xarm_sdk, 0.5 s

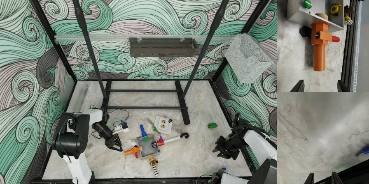R 150 -351 77, -5 20 -98, -76 -65 -9, 22. L 192 166 57, -46 -64 -62, -68 -20 70, 45. Camera -52 74 844, 63 -1 -78, -1 -100 1
right.set_servo_cartesian([150.3, -351.5, 77.3, -174.8, 10.6, -48.5])
right.set_gripper_position(195)
left.set_servo_cartesian([191.9, 166.2, 56.9, 131.6, -20.2, -52.6])
left.set_gripper_position(395)

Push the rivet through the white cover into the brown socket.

right.set_servo_cartesian([108.4, -390.3, 68.4, -178.0, 14.2, -71.4])
right.set_gripper_position(184)
left.set_servo_cartesian([191.6, 166.2, 56.7, 131.5, -20.1, -52.6])
left.set_gripper_position(391)
